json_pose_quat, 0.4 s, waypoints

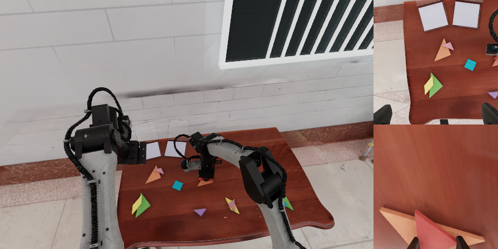R 364 2 19, 0 0 -100, 99 -13 0, 36. L 277 277 308, 46 1 -89, 2 -100 0, 94. Camera -93 75 824, 70 1 -71, -1 -100 -2
{"right": {"position": [0.364, 0.002, 0.019], "rotation": [0.001, 0.753, 0.658, 0.001], "gripper": 0.036}, "left": {"position": [0.277, 0.277, 0.308], "rotation": [0.001, -0.971, -0.009, -0.239], "gripper": 0.094}}

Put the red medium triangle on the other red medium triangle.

{"right": {"position": [0.363, 0.000, 0.049], "rotation": [0.001, 0.758, 0.652, -0.001], "gripper": 0.032}}
